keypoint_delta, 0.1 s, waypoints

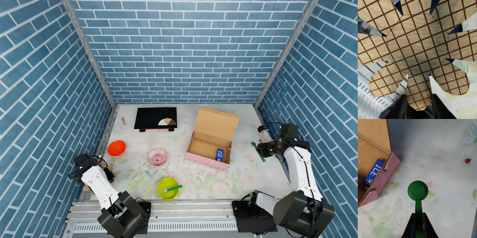R 428 709 389, -13 88 45, 96 1 27, 11. L -355 787 229, -12 99 6, 64 3 77, 34. Camera 889, 1 77 64, 100 -1 0

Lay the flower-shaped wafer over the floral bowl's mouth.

R500499500510501502490501496 L498504503489498499507501523
